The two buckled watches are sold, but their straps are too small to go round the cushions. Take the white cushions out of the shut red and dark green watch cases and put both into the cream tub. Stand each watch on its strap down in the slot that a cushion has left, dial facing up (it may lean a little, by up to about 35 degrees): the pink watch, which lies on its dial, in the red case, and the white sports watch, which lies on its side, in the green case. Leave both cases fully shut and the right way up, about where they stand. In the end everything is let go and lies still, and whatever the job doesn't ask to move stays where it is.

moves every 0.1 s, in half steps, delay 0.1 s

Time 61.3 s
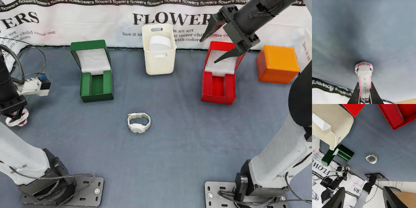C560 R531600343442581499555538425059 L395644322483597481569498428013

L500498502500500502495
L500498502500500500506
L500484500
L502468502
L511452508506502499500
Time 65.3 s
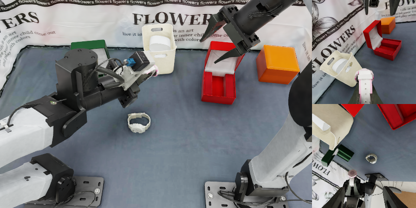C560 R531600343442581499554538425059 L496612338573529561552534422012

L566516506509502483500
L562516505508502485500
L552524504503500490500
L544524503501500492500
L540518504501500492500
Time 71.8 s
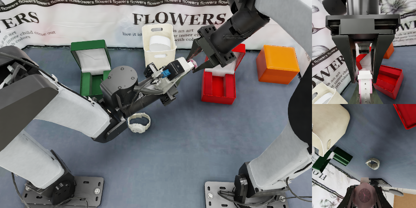C560 R521612342442581499554538425032 L519611341581501559554538425012

R500500500500500500495
R500500500500500500495
R500500500500500500495
R500500500500500500506
hold
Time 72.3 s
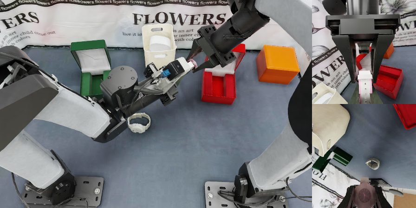C560 R521612342442581499554538425032 L519611341581501559554538425012

hold
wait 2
L500500500500500500526
L500500500500498502526
L500500500500498500514
hold
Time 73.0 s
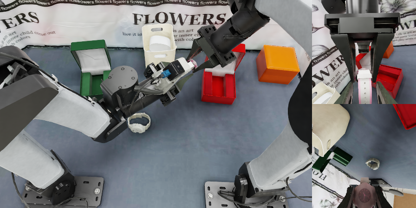C560 R521612342442581499554538425032 L519611341581501559554538425037

L498496500
L498496500
L491496495
L482498487
L464500472
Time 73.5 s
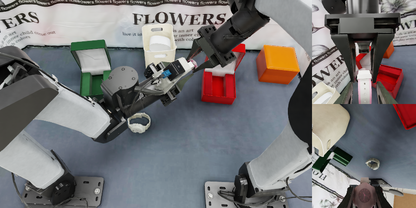C560 R521612342442581499554538425032 L519610341581501559555538425037

L446508459
R502500502503500496500 L445516461495500507495
R506502503505498495500 L452522468490502513495
R513508506512494486500 L459532479484502522500
R519510507521492481500 L464538484481504530500
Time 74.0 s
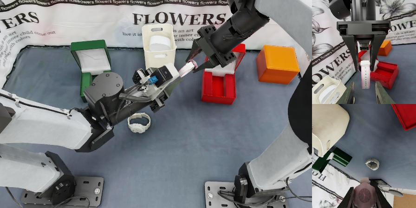C560 R522612343443582500555538425032 L511610335580505560554538425033

R527516508526488474500 L468538485478506535500
R531518507527486470500 L473528490481508533500
R535522509528484466500 L478506497485508530500
R537524508528484464500 L480504499485508530500
R539524508530484462500 L480508497485508532500
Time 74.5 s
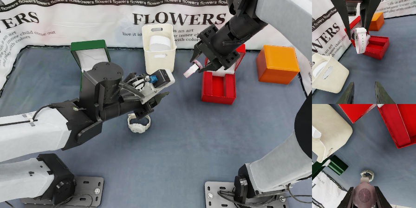C560 R525615344456589512565541436032 L504620332574539554543535416033

R541522510530484462500 L480510497485508532500
R543522511530484462500 L480510499483508532500
R543522511528484462500 L480512501483508532500
R541524508528484460500 L480518501481508533500
R541522508528484460500 L478526501478508535500
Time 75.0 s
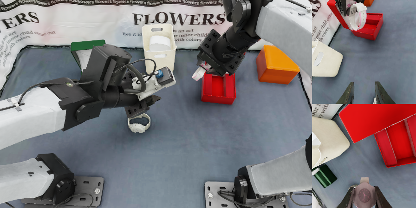C560 R531618346472592528578538451032 L499625330562566543531530410033

R543520509528486460500 L475526502478506537500
R545520511526486460500 L475526504480504537500
R543520511526486460500 L473526506480504537500
R543520509526486460500 L471528506480504537500
R543520507527486458500 L471528504478504539500
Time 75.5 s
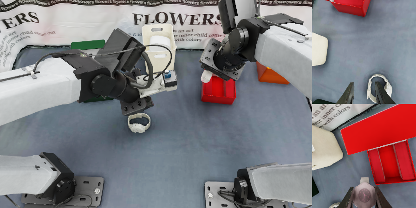C560 R537622348488588546589530466032 L494631328542587526520519404033

R543518509527486458500 L469530503478504539500
R542518506524486459500 L471528506480502537500
R540518506520488461500 L473526504483502534500
R532514503515490466500 L477522503486502526500
R528512502512492472500 L482520501486502522500
